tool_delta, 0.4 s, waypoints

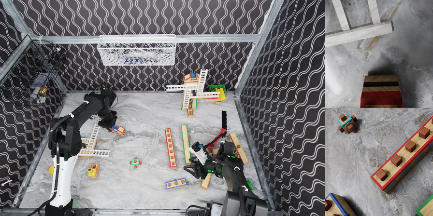R 113 820 313, -77 56 30, 54 33 77, 57. L -297 871 549, 1 100 0, 27 0 96, 31. Camera 914, -1 79 62, 100 1 0

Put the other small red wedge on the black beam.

R500500500500500500501 L500499503499500501469
